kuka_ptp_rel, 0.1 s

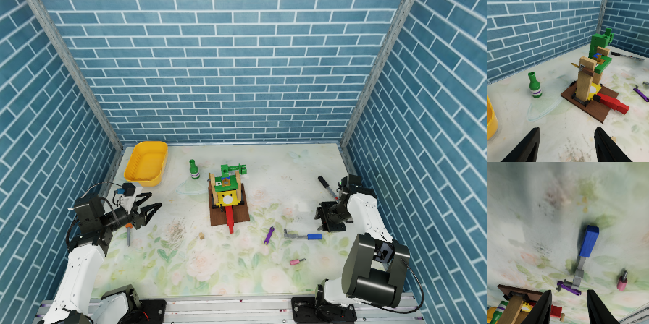R joints -17 83 58 -61 -19 64, 255 -327 101, 15 29 -95, -97 -13 -19, 36. L joints 17 55 34 -11 57 26, 289 246 220, 68 -67 -28, -69 -72 3, 55. Camera -126 -45 914, 64 -1 -77, -2 -100 0

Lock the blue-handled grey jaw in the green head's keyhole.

R: PTP_REL {A1 0.10, A2 1.02, A3 -0.63, A4 0.95, A5 0.04, A6 0.95}
R: GRIP(37.0)
L: PTP_REL {A1 0.15, A2 0.07, A3 0.01, A4 -0.09, A5 0.23, A6 0.30}
L: GRIP(55.7)
